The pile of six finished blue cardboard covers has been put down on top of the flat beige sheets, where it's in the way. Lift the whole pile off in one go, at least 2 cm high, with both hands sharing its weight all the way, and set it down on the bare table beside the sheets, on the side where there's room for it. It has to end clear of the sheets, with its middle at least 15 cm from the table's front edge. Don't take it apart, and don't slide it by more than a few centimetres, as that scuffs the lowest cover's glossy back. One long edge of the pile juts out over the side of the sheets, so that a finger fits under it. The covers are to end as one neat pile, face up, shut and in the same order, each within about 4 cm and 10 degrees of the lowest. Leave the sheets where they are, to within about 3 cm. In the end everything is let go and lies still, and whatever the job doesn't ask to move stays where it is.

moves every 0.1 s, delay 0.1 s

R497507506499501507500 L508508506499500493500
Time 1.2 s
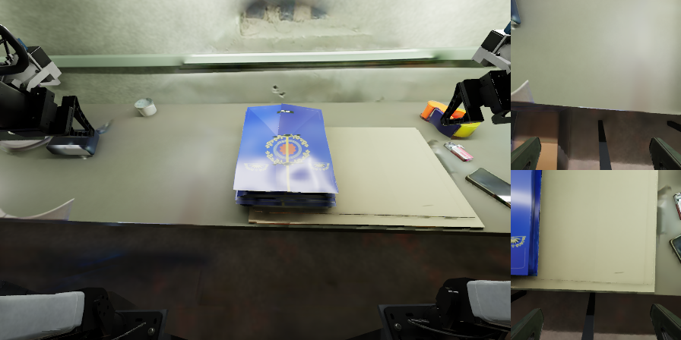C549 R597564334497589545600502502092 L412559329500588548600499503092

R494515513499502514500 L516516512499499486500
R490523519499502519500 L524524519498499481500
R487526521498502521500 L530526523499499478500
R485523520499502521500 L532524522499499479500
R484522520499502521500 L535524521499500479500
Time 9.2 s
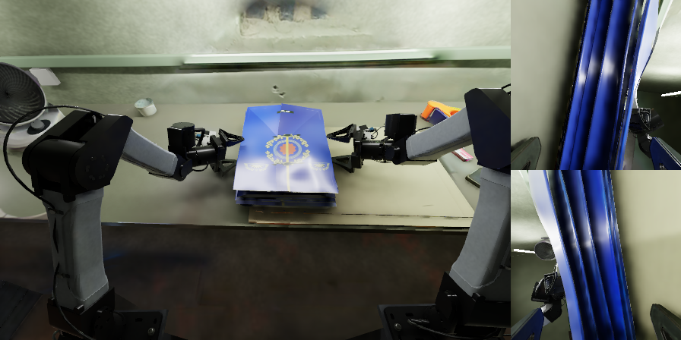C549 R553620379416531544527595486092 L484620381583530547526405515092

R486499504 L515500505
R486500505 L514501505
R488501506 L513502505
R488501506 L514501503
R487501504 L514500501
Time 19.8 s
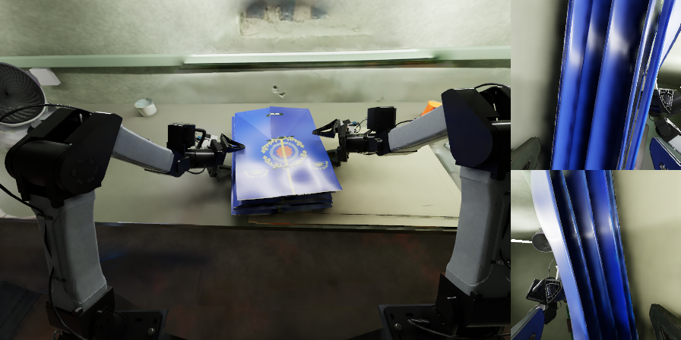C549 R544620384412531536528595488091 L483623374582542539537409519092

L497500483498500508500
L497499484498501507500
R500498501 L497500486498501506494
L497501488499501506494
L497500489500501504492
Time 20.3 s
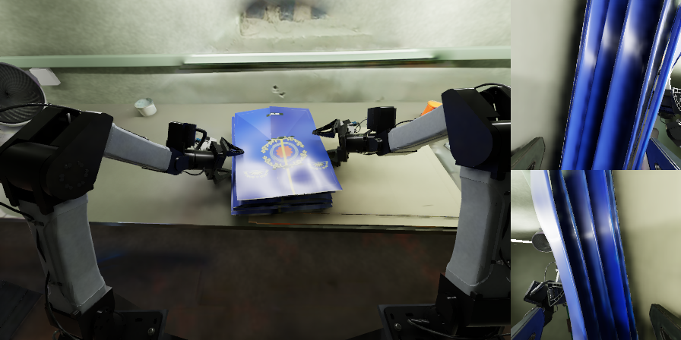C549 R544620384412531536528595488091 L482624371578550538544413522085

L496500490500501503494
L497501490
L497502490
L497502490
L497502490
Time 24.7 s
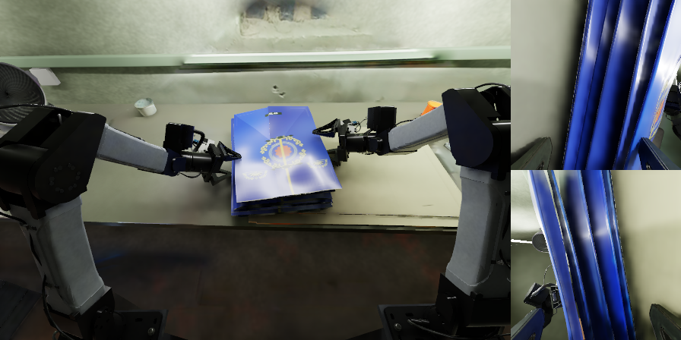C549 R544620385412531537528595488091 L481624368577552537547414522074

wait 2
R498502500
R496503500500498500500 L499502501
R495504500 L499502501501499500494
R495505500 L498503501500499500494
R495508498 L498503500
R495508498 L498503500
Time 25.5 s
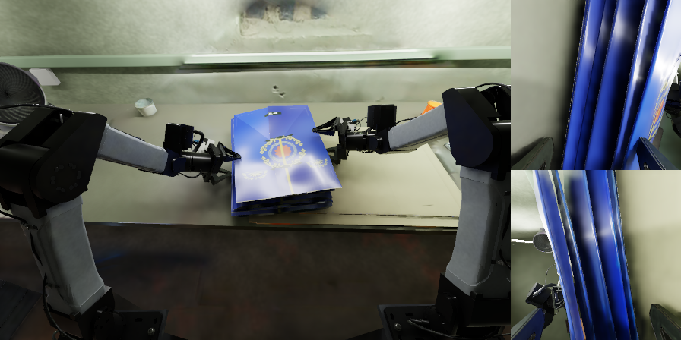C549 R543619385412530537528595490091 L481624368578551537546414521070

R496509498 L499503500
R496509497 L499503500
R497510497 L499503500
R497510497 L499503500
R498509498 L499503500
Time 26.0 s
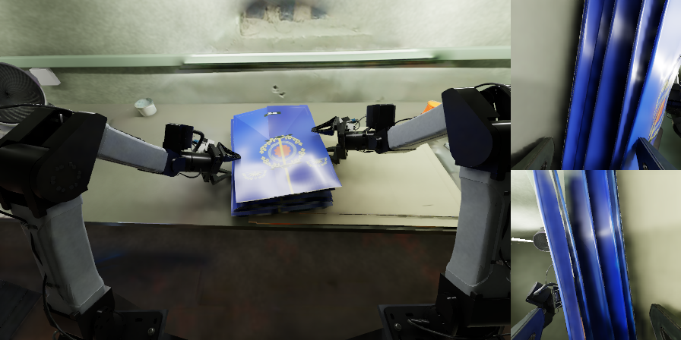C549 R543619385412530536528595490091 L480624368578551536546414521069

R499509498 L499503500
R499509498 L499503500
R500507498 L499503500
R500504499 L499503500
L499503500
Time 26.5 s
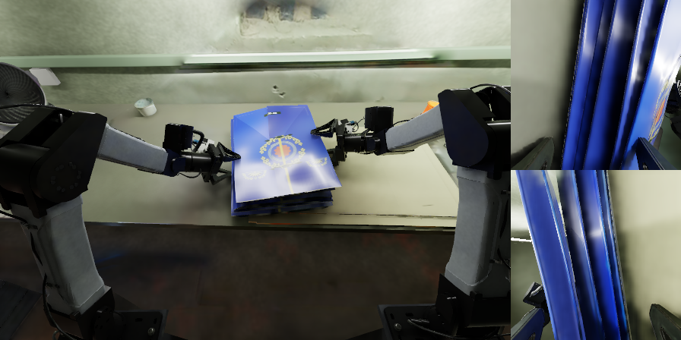C549 R542621385412530536529595489091 L480624368578551536546414521069

L499503500
L499503500
R498500500 L499503500
R495499500 L499503500
R492499501 L499502500
R491499502 L499503500
R494499503 L499503500
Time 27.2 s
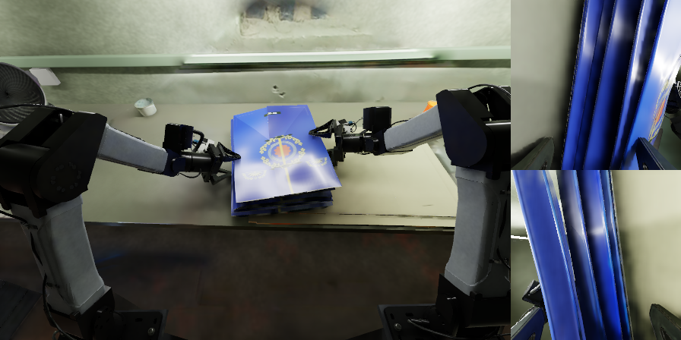C549 R540621384411530534529595490091 L480624368578551536546414521069

R495499504 L499503500
R495500505 L499503500
R495500505 L499503500
R498499505499503500500 L499503500
R500500505499503500500 L499502500
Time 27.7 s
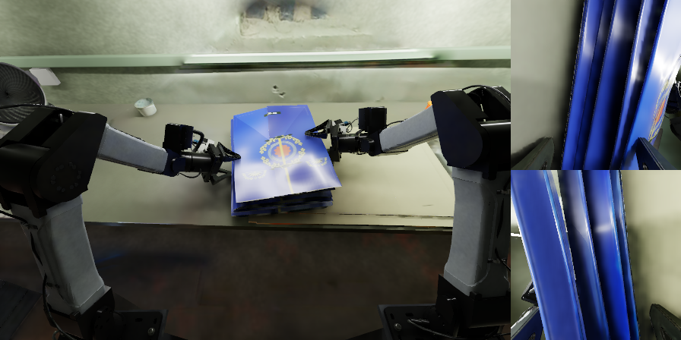C549 R537621384410530533528595490091 L480624368578551536546414521069

R501500505499503500500 L499503500
R501499505 L499502500
R501499504 L499503500
R501500504 L499503500
R501500503 L499503500
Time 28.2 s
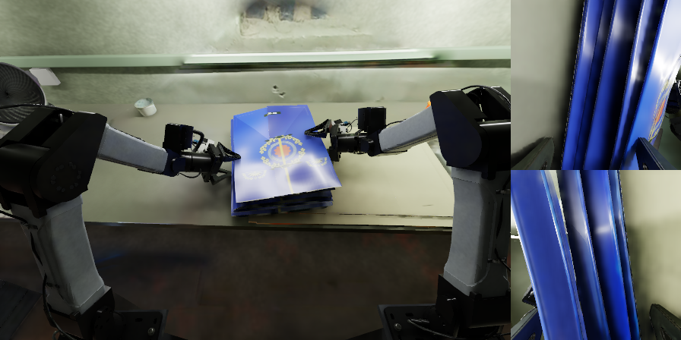C549 R538621385411530535528595489091 L480624368578551536546414521069

L499502500
L499502500
L499503500
L499503500
L499502500
L499503500
R497500499500499500500 L499503500
R494500499500498500500 L499502500
R492500498500497500500 L499502500
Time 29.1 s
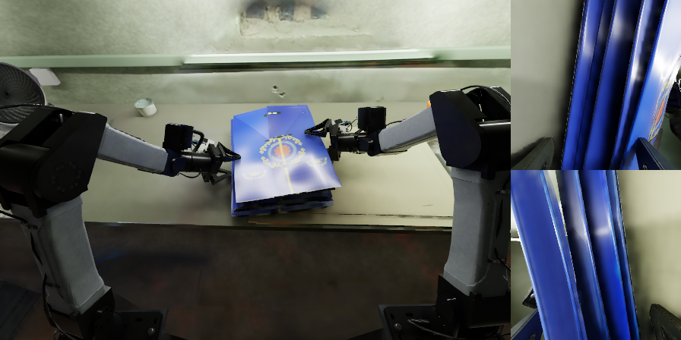C549 R537621386411530535528595489091 L480624368578551536546414521069

R492500497500496500500 L499502500
R493501496500496500500 L499503500
R492501495500496500500 L499502500
R494501495500496500500 L499503500
R495501494500497500500 L499503500
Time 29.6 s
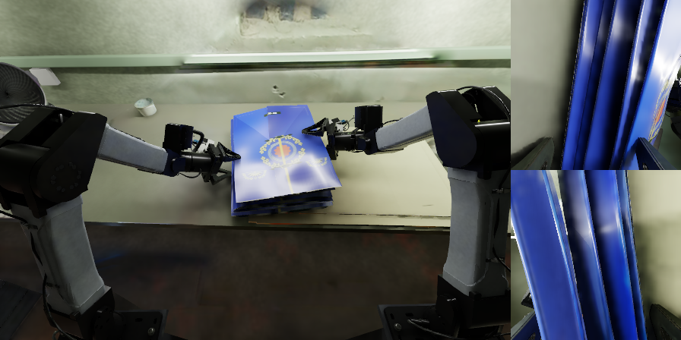C549 R536621386411531534529595490091 L480624368578551536546414521069

R495501494 L500499500500499500508
R495501494 L500496500501499499508
R495501494 L501495500501499498505
R496501494 L501491499503499494514
R496501494 L500488497504499490513
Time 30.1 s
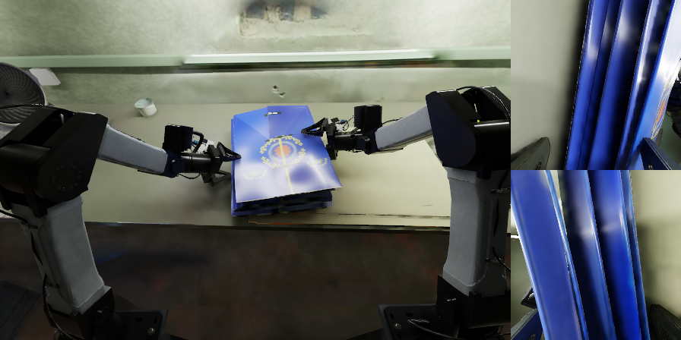C549 R535621386411531533529595491091 L480624368579548537545413519083

R497501495 L499490497502499491507
R499500496 L498493495501499489500
R500500497 L498494493502501485500
R500501497 L499495494499501488500
R501501498 L500496495496501492500
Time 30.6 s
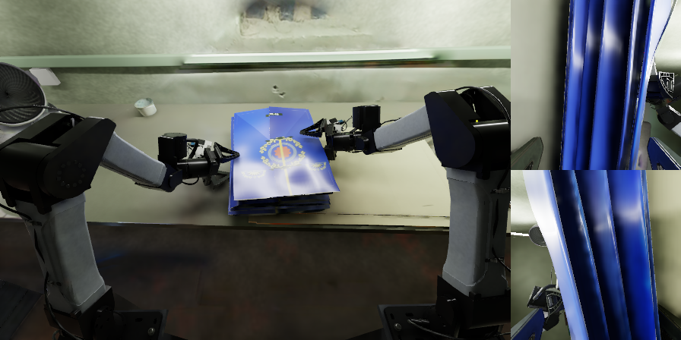C549 R534621385410530532529595491091 L480623367584535542534407510089

R501501498 L501496496495500495500
R501501498 L501496496496501496500
L502496496496501497500
L502496496497501497500
L502495496498501497500
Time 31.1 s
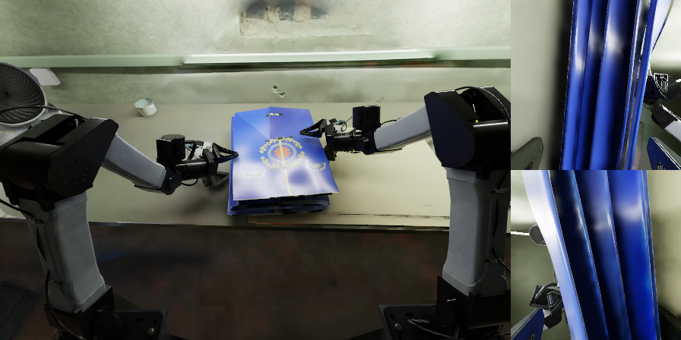C549 R534621385410530531529595491091 L479623367584533542531406512089

L501496497498501498500
L501496498
L501496499
L501495500
L500495500
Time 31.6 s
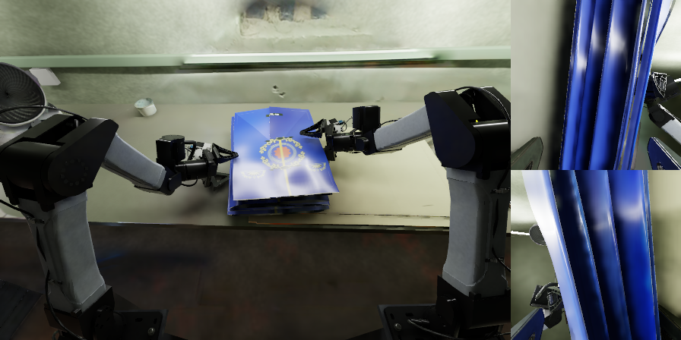C549 R534621385410530531529595491091 L480623366585533541530406514089

L500496501
L500495501
L500495501
L500496501
L500496501
L503495502
L506495502502500499500
L508495503
L510495504502500498500
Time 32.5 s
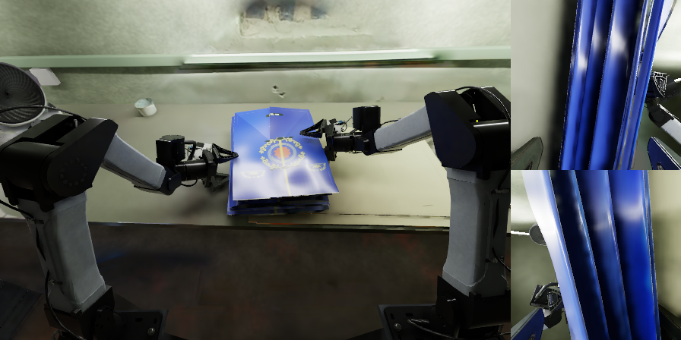C549 R534621385410530531529595491091 L480623366585533540529406515089

L512495505502500498500
L512495507503499498500
R502501499502499499495 L506493507507500500495
R504501498506498497495 L502490506510500502495
R503500497509497497494 L501487505513501503494
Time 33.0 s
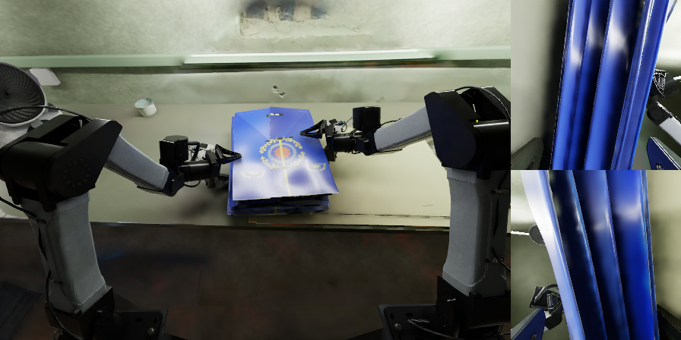C549 R534621384410530531529595491088 L482623365586532539528405516087

R501497498512496496494 L502483505516502504494
R500490499509497497494 L502475507515501503494
R501482501507498498494 L503466508513501502494
R501468502506499499494 L503454510511500501494
R501454505507499500494 L504442511512500500494
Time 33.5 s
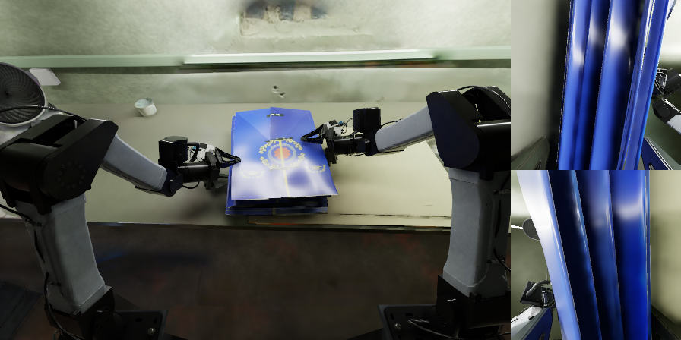C549 R534622382410533529533594494077 L482623363586535537533406513076

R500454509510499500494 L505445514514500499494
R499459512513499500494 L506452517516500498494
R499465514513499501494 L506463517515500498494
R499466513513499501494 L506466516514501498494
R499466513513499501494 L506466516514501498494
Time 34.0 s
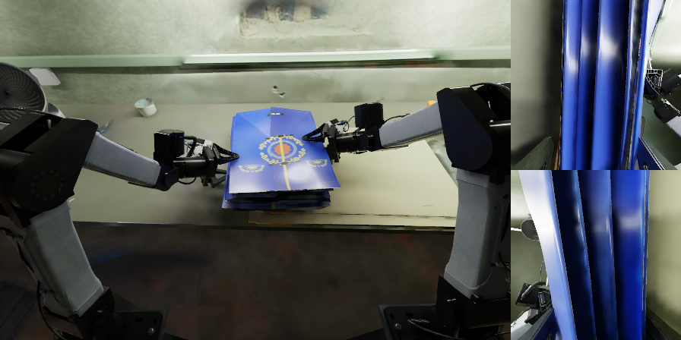C549 R535619380411535528534594491067 L481617362585536538534407514069

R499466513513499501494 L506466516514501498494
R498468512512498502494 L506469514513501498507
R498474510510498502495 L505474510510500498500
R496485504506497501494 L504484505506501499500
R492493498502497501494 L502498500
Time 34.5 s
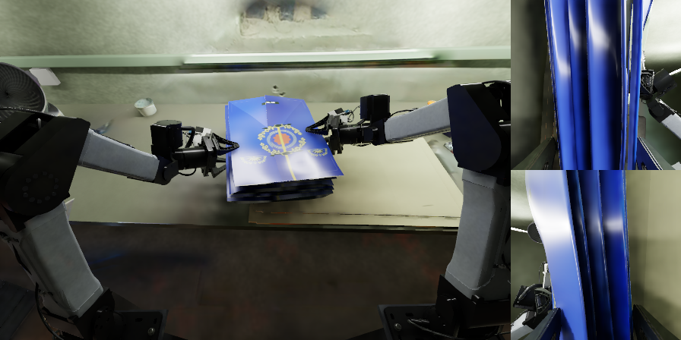C549 R537612384411532533534594500060 L482607367586529542532405501067

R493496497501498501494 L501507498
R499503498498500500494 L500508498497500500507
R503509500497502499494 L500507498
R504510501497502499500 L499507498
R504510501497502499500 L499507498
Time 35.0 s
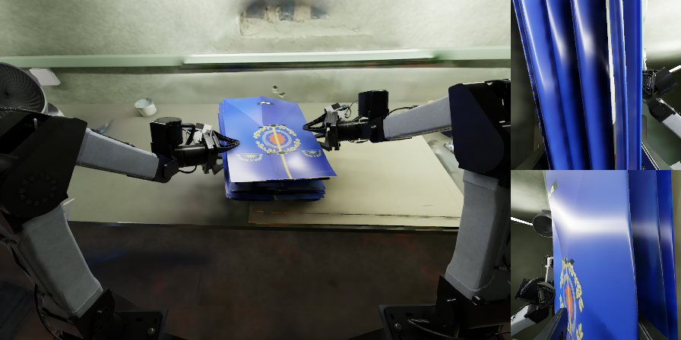C549 R534609383409529531532595505050 L483607366586529542532405500065

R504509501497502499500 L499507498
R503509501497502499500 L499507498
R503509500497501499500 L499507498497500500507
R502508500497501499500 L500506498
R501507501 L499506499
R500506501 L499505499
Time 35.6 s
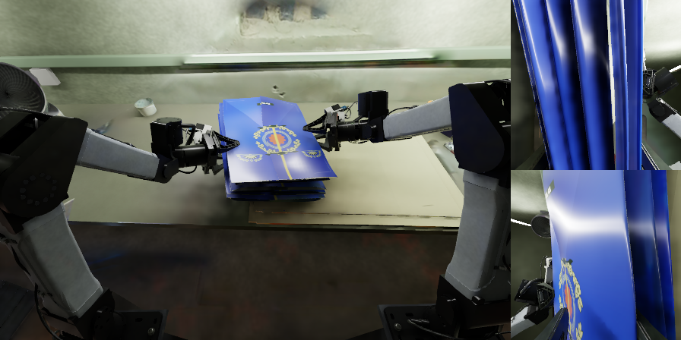C549 R534609383410530531533594503050 L483608366586529541532405501064

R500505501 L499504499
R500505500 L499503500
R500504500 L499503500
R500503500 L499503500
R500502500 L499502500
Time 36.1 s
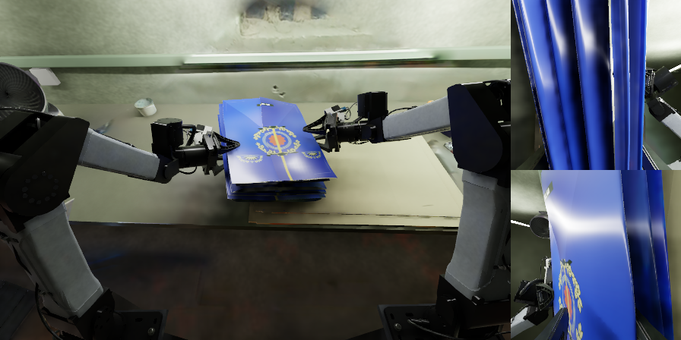C549 R534611383410531531533594502050 L483608366587529540531405502064

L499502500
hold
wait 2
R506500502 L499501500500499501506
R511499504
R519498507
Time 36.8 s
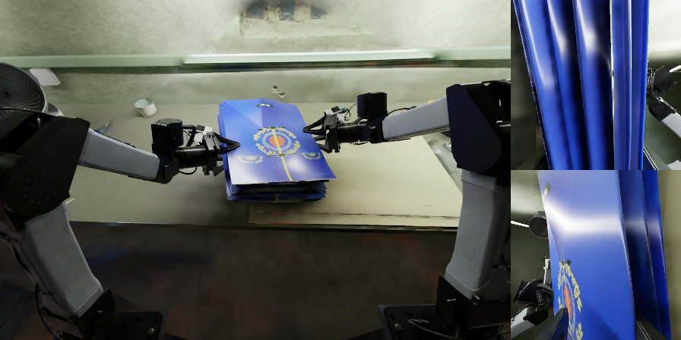C549 R535611383410532530533594500050 L483609366587530540532405502063

R525497509
R525499509502500501511 L498501501501499498500
R522503507501499502511 L497502502500499496500
R510510504499498502522 L495505502499499493500
R501515503497498502517 L494506502498500491500
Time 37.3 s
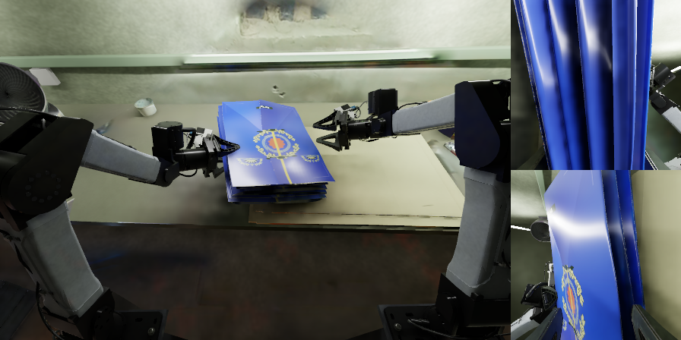C549 R544612387410531531532595498069 L483610366587528541530405502062

R491517506496499502523 L494507501496501489500
R486517509496499502515 L492506501495501488500
R488511507496500502507 L494503500495501491500
R485508506496499502500 L495502499495501492506
R485504508 L496499499497501493500
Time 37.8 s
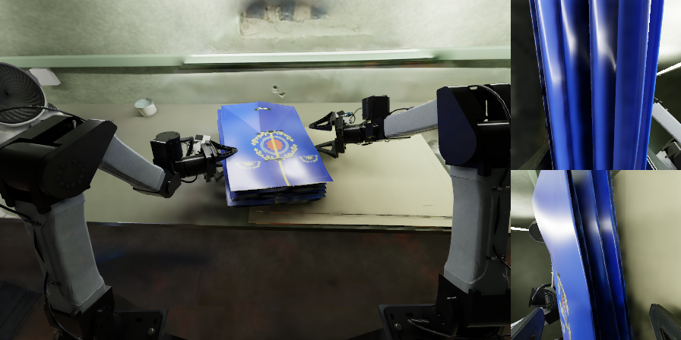C549 R541618390409531529531595494091 L481614366588520542520402504061

R486504510 L496500499497502494500
R487505507498501501500 L496499499497502495500
R490506506 L496498499498502495500
R491506506497501500500 L496498499498502495500
R491505507 L496499499498502495500
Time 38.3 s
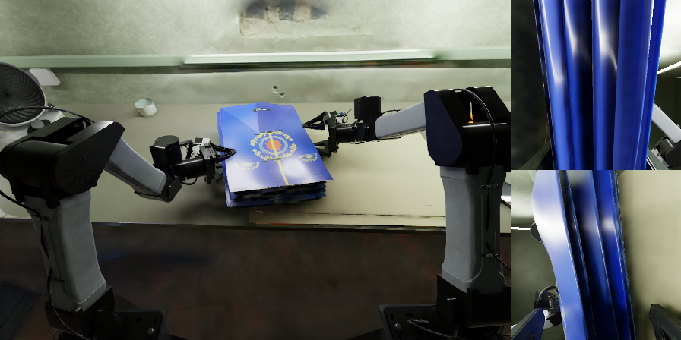C549 R536619392409530527529595493091 L481615366589516542515401506061

R491504506 L496498499498502495500
R492505504 L497498499498502496500
R494505503 L497497499498502497500
R496505502 L497497499499502497500
R497504502 L497497499499502497500
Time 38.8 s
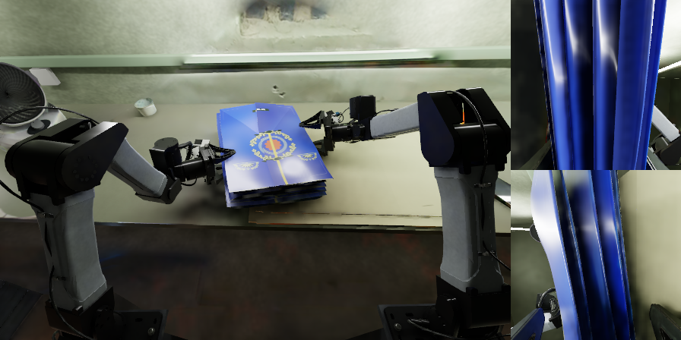C549 R534620394408530527529595493091 L480616366589514542513401506061

R498503502 L497497499499502497500
R498503501 L498496499
R498503501 L499497499
R498503501 L501498499
R499502501 L501498499
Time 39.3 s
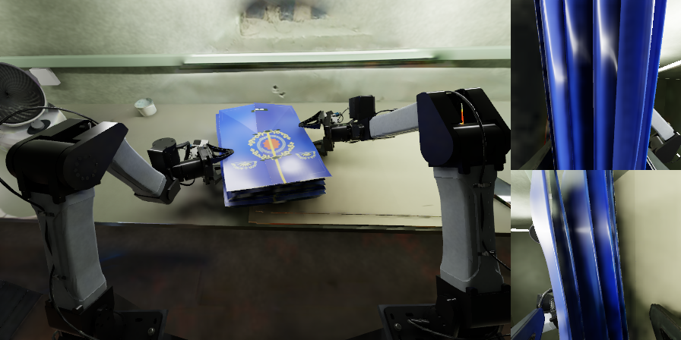C549 R534620394409530527529595492091 L479616366590513541510401508061

R499501501 L502498499
L501498499
L501498500
L501498500
hold
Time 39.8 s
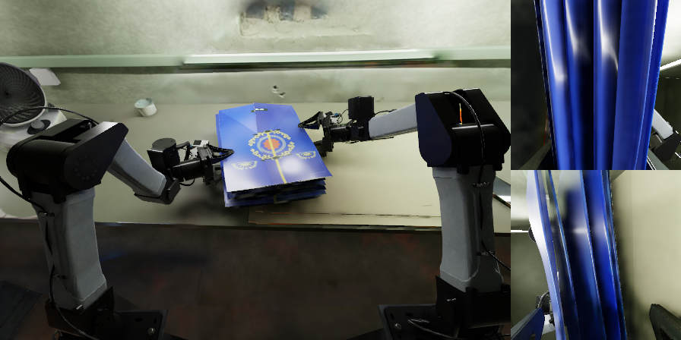C549 R534621394409531528529595492091 L480616366590513541510401508061

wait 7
R497500498
R494500497500498500500
R489501494499497500500
R485502492499495500500
R484502490499494500500
R486502490499494500500
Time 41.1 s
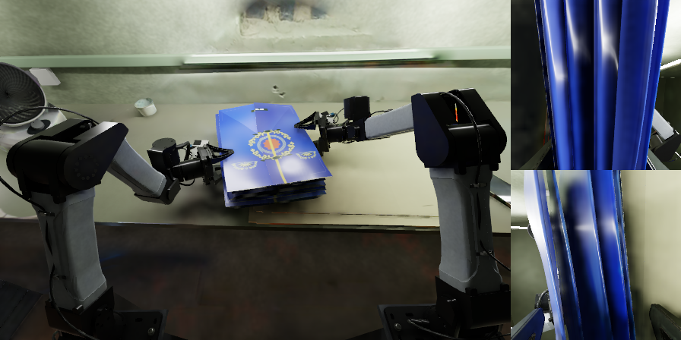C549 R529621393408531524530595492091 L480616366590513541510401508061

R490501492500495500500
R492501493500495500500
R492501493500495500500
R492500493501495501500
R493500493501496501500
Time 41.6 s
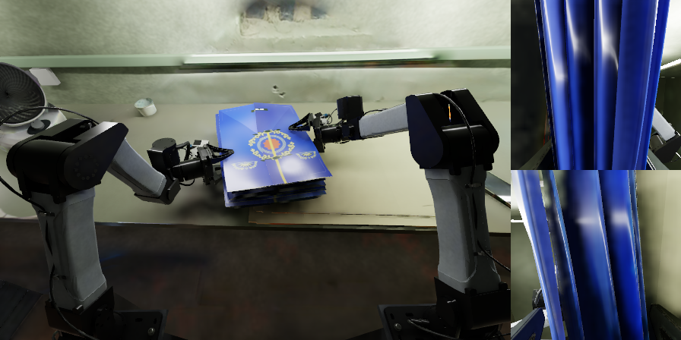C549 R525621391407531520531595493091 L480616366591513541510401508061

R494501493500496501500
R492501492500496501500
R492501492500496501500
R492501492500496501500
R493501492500496501500
R493501492500496501500
R493501492500496501500
R493501492499496501500
R493501493499497501500
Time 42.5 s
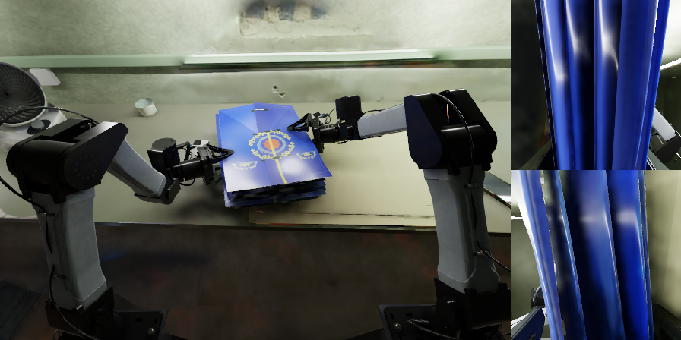C549 R525621391407531520531595495091 L480616366591513541510401508061

R494501493499497501500
R494501493498497501500
R495501494498498501500
R497500495
R498501496
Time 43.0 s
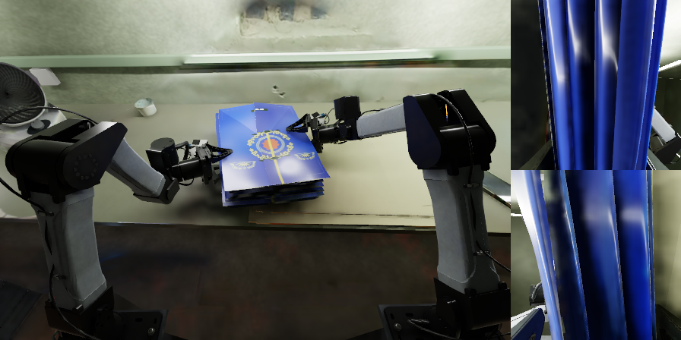C549 R524621390407531518531595496091 L479615367590513541510401508061

R498501496
R498501496
R498501496
R498501497
R498501497
R498501497
R498501497
R499501497
R499501497
R499501497
R499501497
R499501498
R499501498
R499501498
R499501498
R499501498
R499500498500499502500
R499500497500499504500
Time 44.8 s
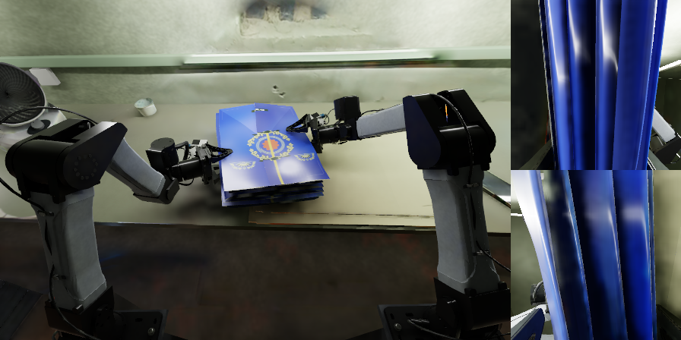C549 R524621390406531518530595496091 L479615367590513542510401508060

R499500497500499507495
R500500496500499508495
R500500495499499509493
R500501495498499509493
R501502496496499508493
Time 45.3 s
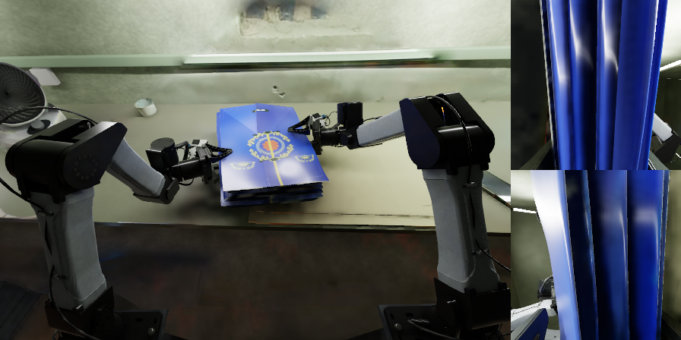C549 R524620390404519519520598501082 L478615367590512542510401508060

R500502496496499507493
R499501495497498505493
R498501495497498503493
R498500495499498502493
R497498496500498501493
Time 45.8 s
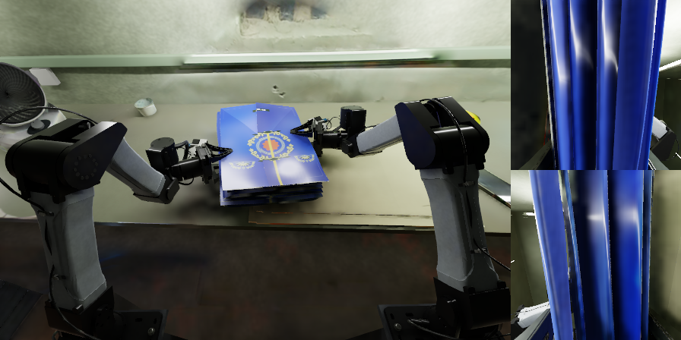C549 R525620390403515520514599497070 L479615367590512542510401508060

R497497496500498501493
R497496497501498501493
R497495498501498501493
R497495498501498501493
R497494499502498501493
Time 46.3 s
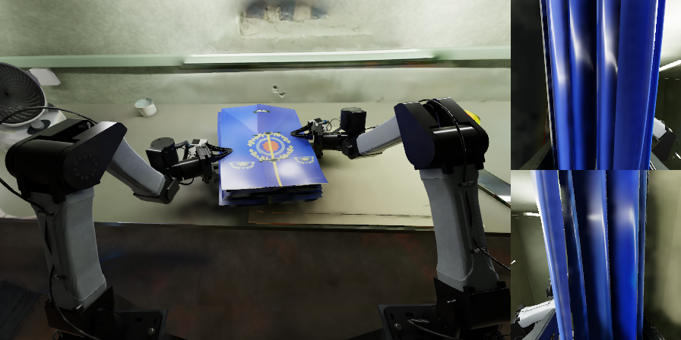C549 R525621389403515520514599496063 L479615367590512542510401508060

R497494499502498501493
R497494499502498501495
R497494499502498501506
R497494499
R497494499
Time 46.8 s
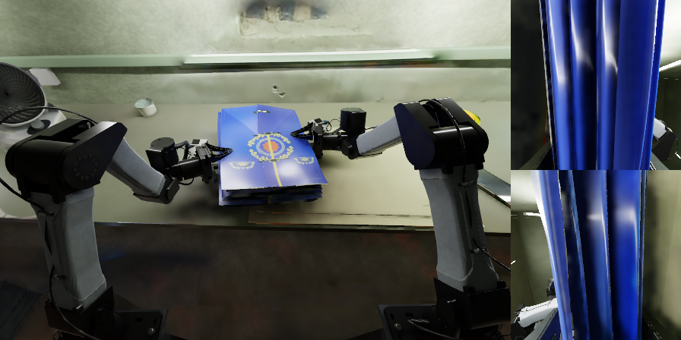C549 R525621389403515519514599496061 L478615367590512542510401508060

R497494499
R497489499504498500500 L500498498502500501500
R496485499505498500500 L499496497503500501500
R495481499507498499500 L499494497505500501500
R495477499508497499500 L498492496506499501500
R494474499510497499500 L498491496506499501500
R494472500511498499500 L498490496507499502500
R494470501512499499500 L498489498508499502500
R493467502513499499500 L498488498509499502500
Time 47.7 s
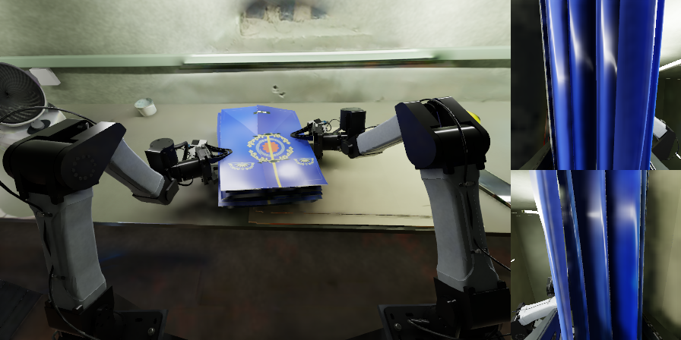C549 R525621388403515517515599495061 L478615366590512542510401508060

R493465502514499499500 L498487498510499502500
R494466502513499499500 L498488498510499502500
R494468502513499499500 L498490499509499502500
R494470502512499499500 L498491499508499502500
R494471502512499499500 L499491499508499502500
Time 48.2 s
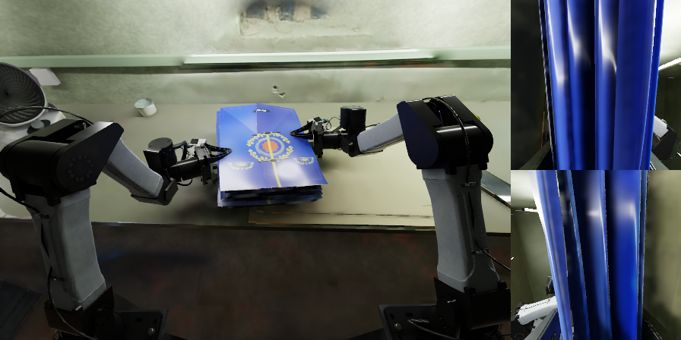C549 R524620388403515517515599497061 L478614365590512542510401506060

R494470503512500499500 L499491500508499501500
R494470503512500499500 L499491500508499501500
R494470503512500499500 L499491500508499501500
R495472503512500499500 L499492500507499502500
R494472503511500499500 L499492500507499502500
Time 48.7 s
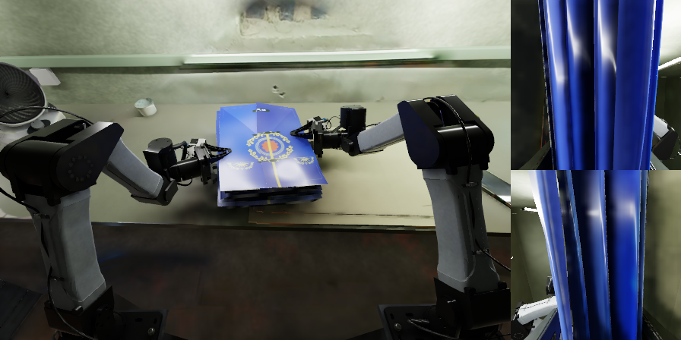C549 R524619388403515517515599498061 L478614365590511542510401505060

R494473503511500499500 L499492500507499501500
R494472503511500499500 L499492500507499501500
R495472503511500499500 L499492500507499501500
R494472503511500499500 L499492500507499502500
R494472503511500499500 L499492500507499502500
R494472503511500499500 L499492500507499501500
R494472503511500499500 L499492500507499501500
R495472503511500499500 L499492500507500501500
R500500500500500500500 L500500500500500500500
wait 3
R499496500502500500500 L500497500
R499492500503500499500 L499495499503500500500
R499488500504500499500 L499492499504500499500
R498484500506499499500 L499490498505499499500
R498479500508499499500 L498488497507499499500
R498475501510499499500 L498485497508499499500
R498471502511500498500 L499483499509499499500
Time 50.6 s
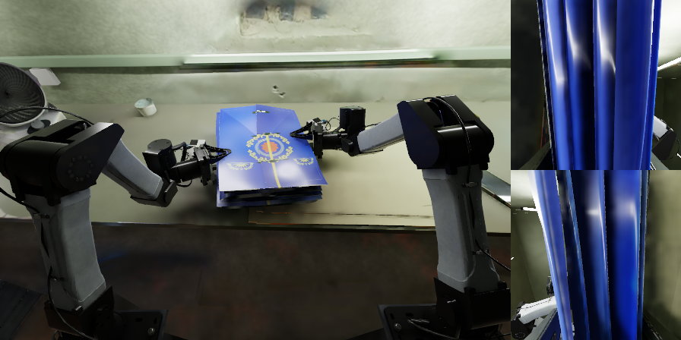C549 R524620386403516516516599496061 L478614364590511543509401506060

R498469502512500498500 L499482499510499499500
R498471503512500499500 L499483500509499500500
R498475503511501499500 L499485500508499500500
R498478503509501499500 L499486500507499500500
R498478503509501499500 L499486500507499500500
